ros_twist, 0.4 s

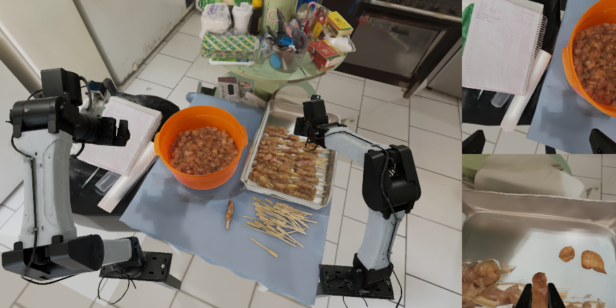R 529 -212 87, 71 -6 -70, -11 -99 -3, 15. L 276 390 307, 48 3 -88, 1 -100 -3, 95. Camera -105 41 853, 53 3 -85, 7 -100 1

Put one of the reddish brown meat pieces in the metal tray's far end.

right_twist: {linear: {x: 0.080, y: -0.047, z: -0.096}, angular: {x: -0.06, y: 0.20, z: -0.03}}
right_gripper: {position: 0.010}
left_twist: {linear: {x: 0.000, y: 0.000, z: 0.000}, angular: {x: 0.00, y: 0.00, z: 0.00}}
left_gripper: {position: 0.095}
